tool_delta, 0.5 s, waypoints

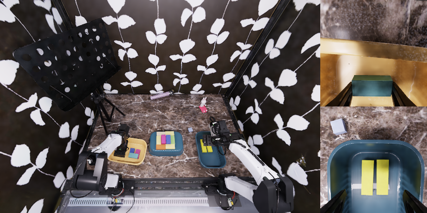R 339 804 351, -3 93 36, 100 3 1, 85. L -247 881 308, -20 98 1, 5 0 100, 61. Camera 899, 1 78 62, 100 -2 0

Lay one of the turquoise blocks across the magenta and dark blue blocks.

R500500500500500500499 L513502421497501505490
